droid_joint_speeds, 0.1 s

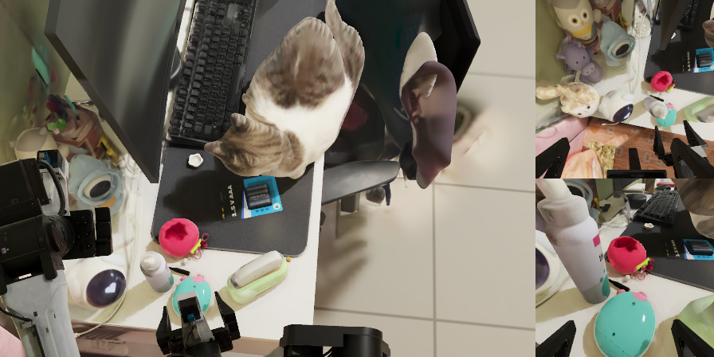R joints 81 115 48 21 63 43, 212 125 56, 93 17 -34, 18 -98 0, 90. L joints 13 77 97 -84 5 12, 274 275 306, 44 0 -90, -2 -100 -1, 95. Camera -115 27 1219, 43 -5 -90, -11 -99 0

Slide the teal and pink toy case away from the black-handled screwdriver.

[0.00, 0.00, -0.03, 0.09, 0.00, -0.08, 0.05, 0.00, 0.00, 0.00, 0.00, 0.00, 0.00, 0.00]
